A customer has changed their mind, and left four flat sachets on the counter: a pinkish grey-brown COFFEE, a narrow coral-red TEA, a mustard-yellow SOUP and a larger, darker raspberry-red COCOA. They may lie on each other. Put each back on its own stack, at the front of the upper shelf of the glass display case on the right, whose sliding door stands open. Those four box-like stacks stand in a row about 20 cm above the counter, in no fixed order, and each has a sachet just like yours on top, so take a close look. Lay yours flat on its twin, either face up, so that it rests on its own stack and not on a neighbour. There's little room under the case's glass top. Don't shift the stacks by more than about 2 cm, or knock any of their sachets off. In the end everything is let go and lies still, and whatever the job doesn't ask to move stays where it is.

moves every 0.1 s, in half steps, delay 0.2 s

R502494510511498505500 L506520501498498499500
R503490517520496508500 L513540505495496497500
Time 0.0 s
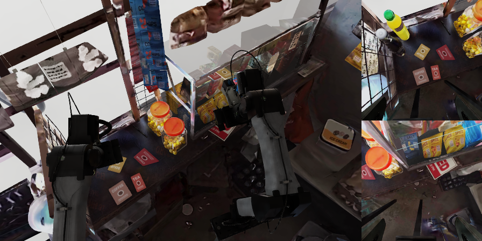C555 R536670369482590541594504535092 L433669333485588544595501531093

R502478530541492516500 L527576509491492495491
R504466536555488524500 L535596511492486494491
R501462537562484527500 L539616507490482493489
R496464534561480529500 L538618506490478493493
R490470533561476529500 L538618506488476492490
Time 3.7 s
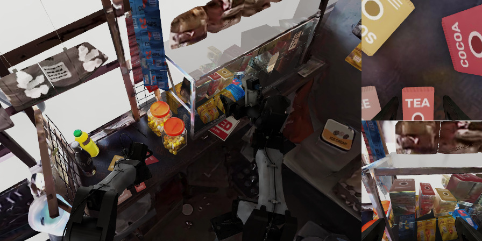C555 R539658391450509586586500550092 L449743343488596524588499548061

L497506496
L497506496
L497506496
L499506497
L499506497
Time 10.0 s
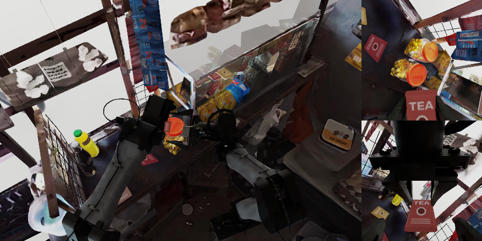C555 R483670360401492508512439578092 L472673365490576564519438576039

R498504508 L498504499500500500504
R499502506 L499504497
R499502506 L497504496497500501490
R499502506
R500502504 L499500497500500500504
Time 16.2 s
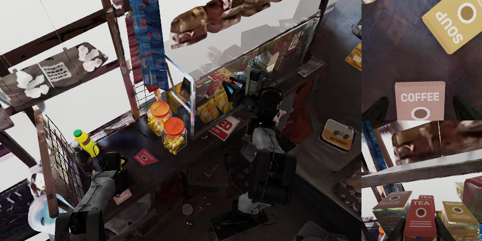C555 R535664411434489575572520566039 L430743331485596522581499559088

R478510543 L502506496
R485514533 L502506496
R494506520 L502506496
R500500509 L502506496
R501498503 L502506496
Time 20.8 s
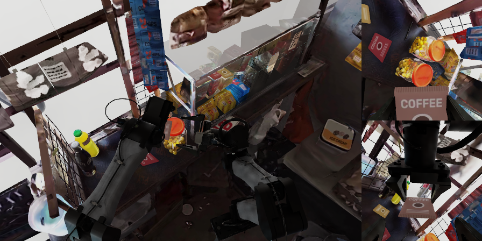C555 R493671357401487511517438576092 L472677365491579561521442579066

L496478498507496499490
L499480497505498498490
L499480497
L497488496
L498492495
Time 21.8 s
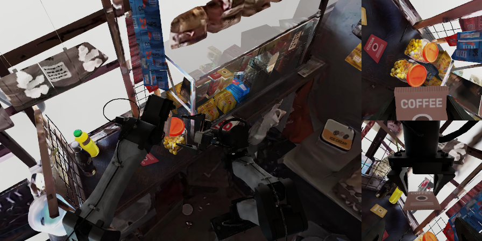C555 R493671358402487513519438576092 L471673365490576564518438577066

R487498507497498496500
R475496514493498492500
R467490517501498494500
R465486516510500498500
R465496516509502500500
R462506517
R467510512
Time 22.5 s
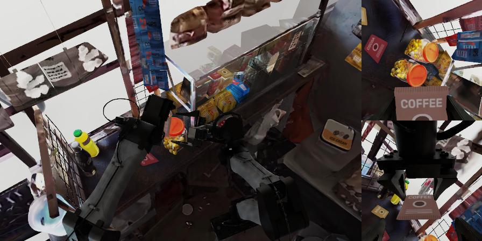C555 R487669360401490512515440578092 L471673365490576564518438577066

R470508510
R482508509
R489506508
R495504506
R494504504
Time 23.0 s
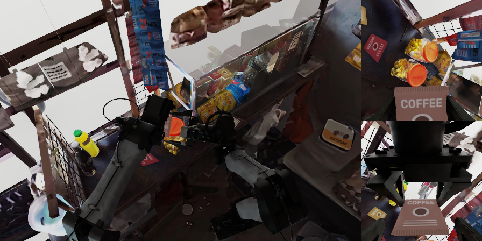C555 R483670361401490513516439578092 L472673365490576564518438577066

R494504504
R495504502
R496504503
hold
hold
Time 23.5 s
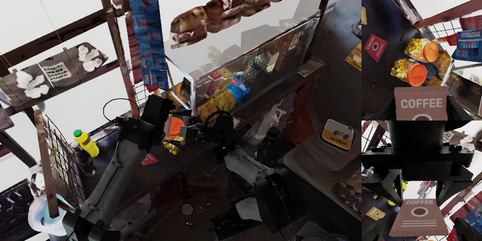C555 R482671361401491513516439578092 L472673365490576564518438577066

hold
hold
hold
R500500500500498500467
R501500498500498500467
R501500498500498500483
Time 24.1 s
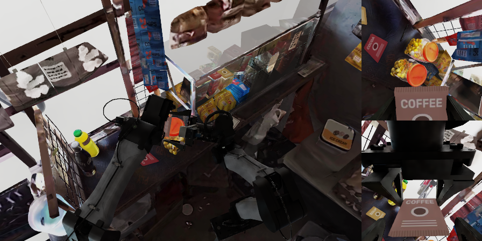C555 R482671362401491513516439578076 L472673365490576564518438577066

R503500499500500500492
R503500499500500500493
R503500499500500500493
L501502498499500502527
L501502498499500502527
L500502500500500500517
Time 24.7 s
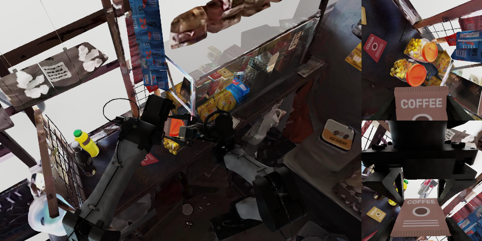C555 R482671362401491513516439578067 L472673365490576564518438577075

hold
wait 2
R525500490 L492488489499504502500
R550500485 L485476477499506502500
R594502483489508503490 L459510479486540506500
R620508485477516506490 L432546488475572510500
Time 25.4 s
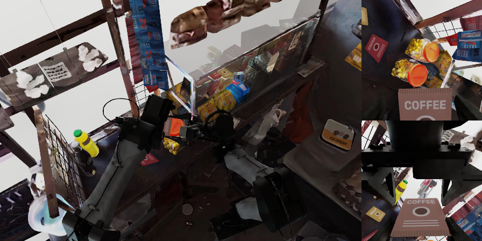C555 R485669361401490513516438577067 L471673363490577563520440577091

R632504505454532515490 L412596493460602517500
R629504516435540521490 L426628496452624520500
R626496535425546529490 L439642496448638523500
R625488550425550533504 L441650501450644524500
R623474567429552538500 L435638509459644526495
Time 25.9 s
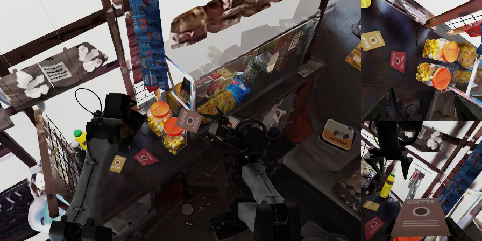C555 R512666364410487541542456579066 L449686361508591541560463571091

R623448576438554538490 L423622514470642527495
R597438583455550531490 L414618514474638534493
R570444583469542525504 L406622513475634539500
R529468580483530516500 L421624509481606533500
R503486573490520511490 L437624504485580526500
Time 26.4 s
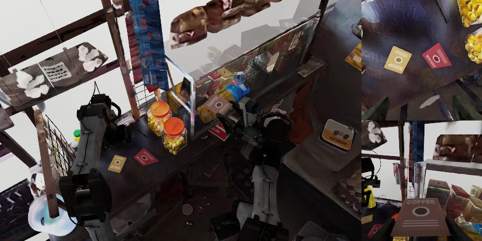C555 R532660376428494569569497572066 L436710362512599507598487515085

R495496549495514506490 L462612494486548515500
R502494530497512505504 L480606485482526509500
R509496518498510504500 L490578484485512503500
R506490510501506503490 L493552483488506501500
R505490507 L497536485491502500500
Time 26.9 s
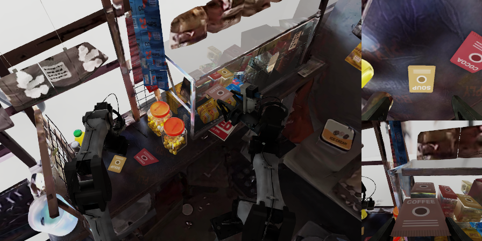C555 R533659386435496576576507565066 L427728364499600501597501474084

R505492507502504501504 L497532487491500500500
R504492506 L496528487491500500500
R502496505500502500490 L497528487491500500500
L497526489492500498500
R500500500500500500504 L497522492494498499500
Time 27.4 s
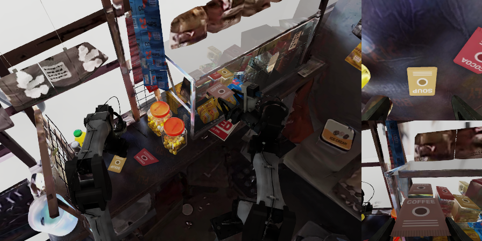C555 R533658387436495577577507564066 L427730364499600499596501472084

L497512496
R498502499500500500490
hold
R500502500500500500504
hold
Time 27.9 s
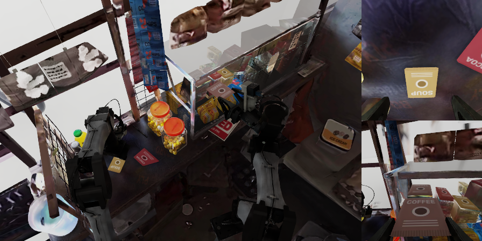C555 R533658387437495577577507564066 L426733362499600497596500473084

R500502500500500500490
R485502517 L501518503500500500495
R471502535501498498504 L504538506500502500495
R459500553 L506552501498502499495
R456494563501502498490 L506556496
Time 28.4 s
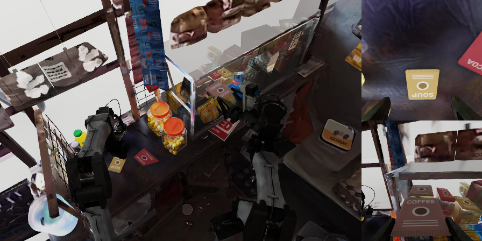C555 R530658389435495576576507565066 L426735364499600499596501473080

R455496567 L507544495
R456488568506506496490 L506534496
R461490563506508496504 L506520496
R465496560504508497500 L506510496
R475500548504506497490 L506506496
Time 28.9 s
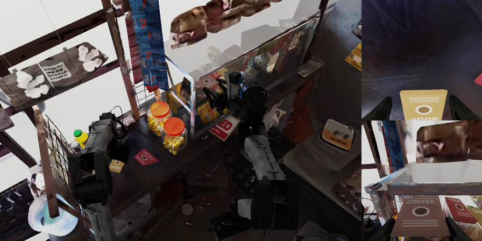C555 R519659402433497575574508567066 L426744364499600497596500473077

R483502538504506497490 L506506496
R493502523504504497490 L506506496
R496496512505504498504 L506506496
R500492504505502498500 L506506496
R500494504504502497490 L506506496
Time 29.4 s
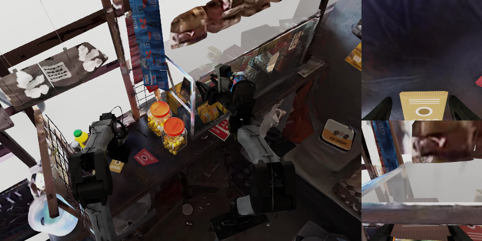C555 R515660408435497576576508565066 L426744364499600498596500473077

R498496504 L506506496
R499496502 L505506496
L503506495
L503506495
L503506495
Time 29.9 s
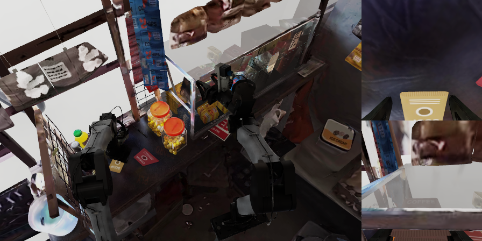C555 R515659409436496577576507564067 L426744364499600498596501473077

L503506495
L503506495
L503504495
L503506495
L503506495
L503504495
R500500500500500500514 L503506495498502499471
R500500500500500500511 L503506495498502499471
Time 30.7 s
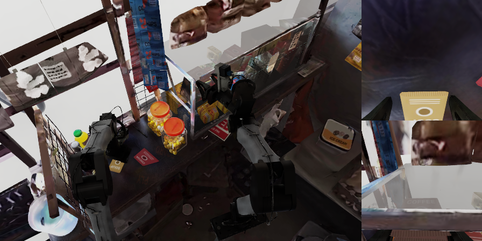C555 R515659409436496577576506564067 L426744364499600498596501473077

R500500500500500500507 L503506495496502500485
L504506493496502500492
L503504495496502500493
L503504495497502501493
R511498488 L502504496
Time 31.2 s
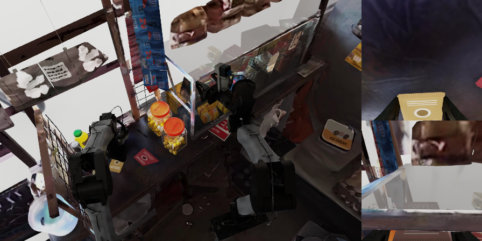C555 R515659409436496577576506564077 L426744364499600498596501473056

R523494473 L502504496
R539492450 L503482495
R554490429 L504458497498500499490
R556510403503492495500 L516422499502486492490
R549528386503486490500 L527390518511470488490
R501548375515474474500 L551354533521440477490
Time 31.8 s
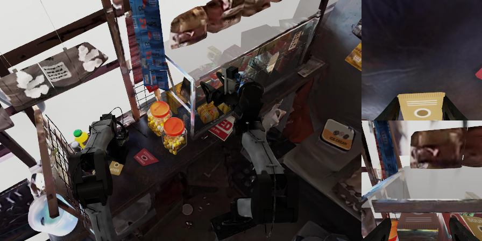C555 R523656401438494579578504562077 L427743359500599489596498473056

R457558370529462461500 L572328535528414467490
R427566375539452455500 L590308535533396461490
R421568378545448456500 L599298535537388458490
R420562385551440466508 L608300531536384456490
R422554388554436474508 L612306523534384455490
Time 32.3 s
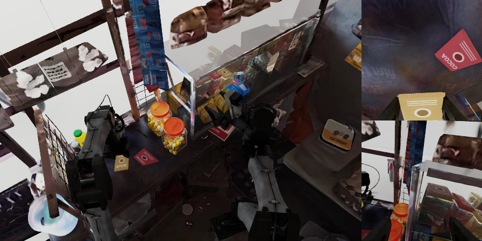C555 R519663378424495565564478573077 L438721360517598498597483517055

R429556394548430482510 L616312519537384454490
R432556396543426486506 L615320512537386454490
R430562426521440490505 L613332499533386454490
R425566453496454491500 L603342497530388455490
R431544476489474495500 L572370496524402463490
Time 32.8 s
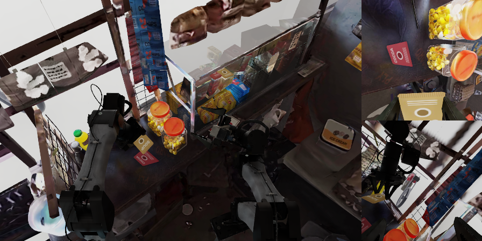C555 R506663361405483527532436570090 L459695365528590533568457560055

R439524491497490496500 L539394498520416470490
R465510502 L508418502517438480490
R486496509508506502500 L494424504518460487490
R501496507506506501500 L487424503521476490490
R502500505 L492424503522486491490
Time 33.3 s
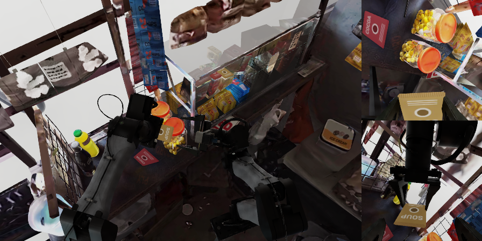C555 R493671357401488511517439578092 L473683364519585550526447581055

L495424502522490491490
L496426500522494493490
L497434496519496494490
L499456497512498495490
L500484500
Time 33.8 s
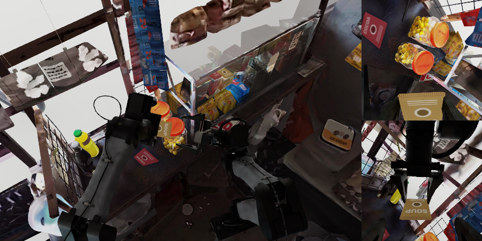C555 R493671358402487512518438577092 L472677365518581556520442579055

L501504503
L502508501
L502508501
L502508501
L502508501
L502508501
L502508501
L502508501
L502508501
L501508503
L501506503
L500504500
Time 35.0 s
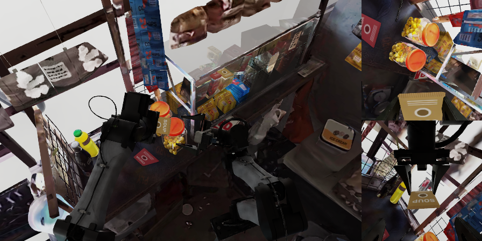C555 R493671358402487513518438577092 L472673365519578559518438576055

hold
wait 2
R489500508499500497500
R477498518499498493500
R468490524505498496500
R464484526510500498500
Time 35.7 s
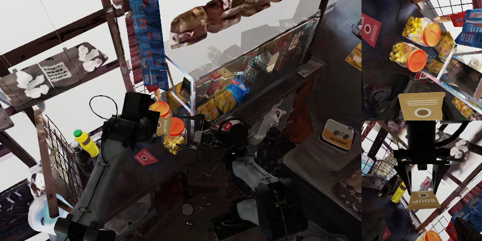C555 R492672359401490513516442580092 L472674365519579559519438577055

R464494522507500499500
R464496518
R467496512
R470498510
R479498510
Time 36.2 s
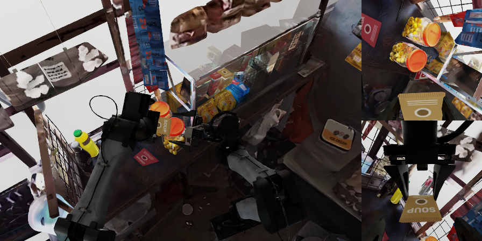C555 R486671361401491511514439578092 L472674365519579559519438577055

R488498510
R494496508
R495496506
R493496505
R494496504
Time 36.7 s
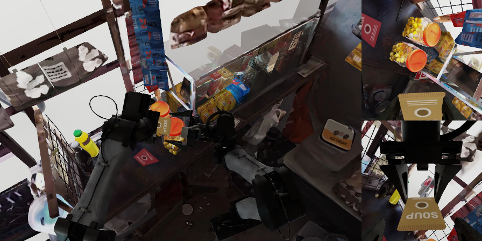C555 R483672362401491512515438577092 L472674365519579559519438577055

R495496504
R496498503
hold
L500500500500500500504
L500500500502500501490
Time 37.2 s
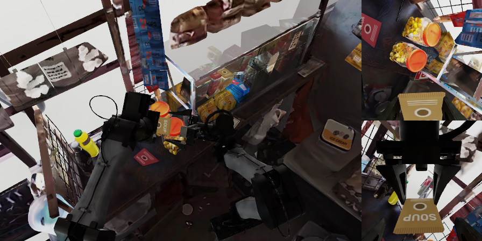C555 R482671362401491512515438577092 L472674365519579559519438577055

L500500500500500500493
R500498500499500502460 L500500500500500500493
R500498500499500502460 L500500500500500500493
R501500498499500502477
R503500499500502500492
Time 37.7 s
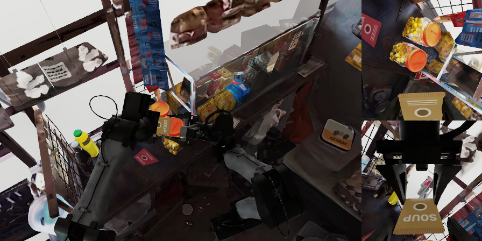C555 R482671362401491511515438577056 L472673365519578559518438576055

R502500501500502500493
R502498501500502500493
R503498499 L501500498499500502527
R502498501 L501502498499500502527
L502498501502500501516
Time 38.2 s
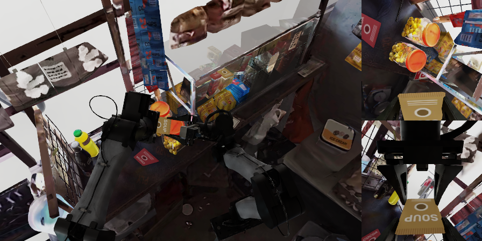C555 R482671362401491512515438577056 L472674365519579559518439577065

L503498504
R500500496 L501498503
R500500496
R522502491 L491486491
R548504486 L481474479501502503500
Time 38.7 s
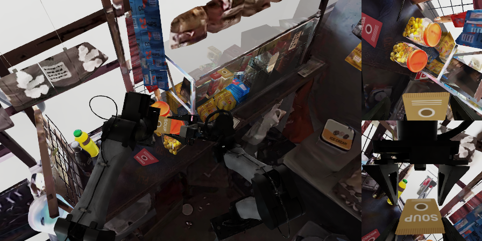C555 R482671362401490513516438577056 L472674365519579559518439577081

R585506483490504502490 L471516478493508523500
R614510484479510505490 L466556487489514544500
R625504506461528511504 L457608496482518565505
R617510513439534518500 L454644501479520577505
R612512531432536523490 L458660508477524585500
